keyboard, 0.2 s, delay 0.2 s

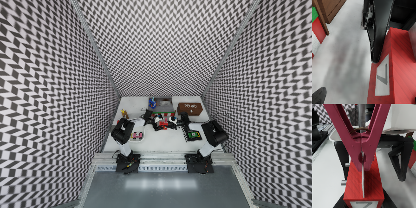R 98 785 382, -96 27 2, 2 1 100, 34. L 46 816 405, 85 52 4, 13 -14 -98, 105. Camera 896, -1 77 63, 100 1 0

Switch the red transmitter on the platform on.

R> x34 L> x1
